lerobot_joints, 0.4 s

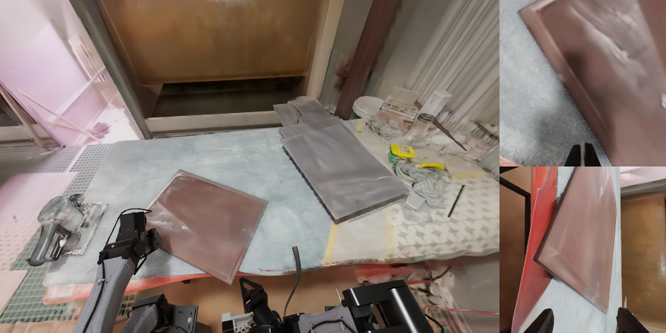R joints 98 102 35 32 56 -49, 83 57 70, 76 56 -33, 38 4 93, 52. L joints 13 54 37 -45 -8 -20, 218 399 98, 42 25 -87, 57 -82 4, 5. Camera -54 19 825, 66 2 -75, 1 -100 -2
{"right_j1.pos": 98.4, "right_j2.pos": 101.8, "right_j3.pos": 35.2, "right_j4.pos": 32.0, "right_j5.pos": 56.3, "right_j6.pos": -48.7, "right_grip.pos": 56, "left_j1.pos": 12.6, "left_j2.pos": 53.7, "left_j3.pos": 37.3, "left_j4.pos": -45.0, "left_j5.pos": -8.1, "left_j6.pos": -20.2, "left_grip.pos": 5}

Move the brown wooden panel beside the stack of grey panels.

{"right_j1.pos": 100.3, "right_j2.pos": 115.1, "right_j3.pos": 33.9, "right_j4.pos": 57.2, "right_j5.pos": 61.9, "right_j6.pos": -63.5, "right_grip.pos": 55, "left_j1.pos": 8.8, "left_j2.pos": 48.5, "left_j3.pos": 32.8, "left_j4.pos": -48.5, "left_j5.pos": -15.2, "left_j6.pos": -28.4, "left_grip.pos": 0}
